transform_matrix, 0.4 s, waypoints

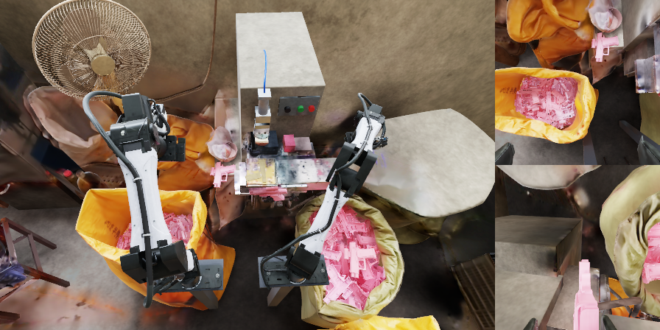R 446 -457 4, 18 -10 -98, -98 -3 -18, 43. L 279 212 275, 49 1 -87, -2 -100 -3, 92. Camera -176 1 888, 55 -3 -84, -5 -100 1
right matrix: 0.015 -0.984 0.178 0.446 -0.995 -0.033 -0.098 -0.457 0.102 -0.176 -0.979 0.004; gripper: 0.043
left matrix: 0.872 -0.024 0.489 0.279 -0.033 -0.999 0.011 0.212 0.488 -0.025 -0.872 0.275; gripper: 0.092

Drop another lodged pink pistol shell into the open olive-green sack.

right matrix: 0.026 -0.989 0.148 0.440 -0.998 -0.035 -0.054 -0.452 0.058 -0.146 -0.987 -0.014; gripper: 0.042
left matrix: 0.872 -0.024 0.490 0.279 -0.033 -0.999 0.010 0.212 0.489 -0.025 -0.872 0.275
